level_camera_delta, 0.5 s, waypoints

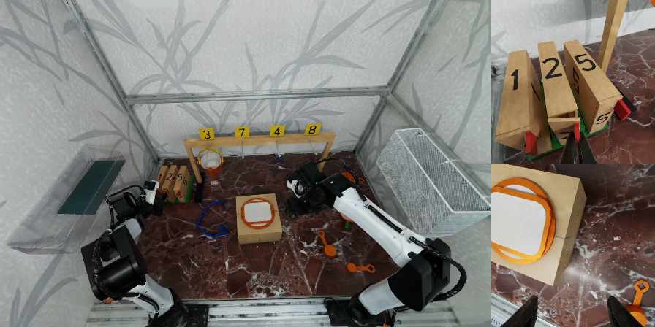R 160 691 354, -29 94 18, 92 22 32, 63. L -384 756 471, 32 41 85, 94 1 -35, 3. Camera 869, -2 76 65, 100 3 0

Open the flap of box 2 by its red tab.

R500500500500500500501 L498504494500518500516
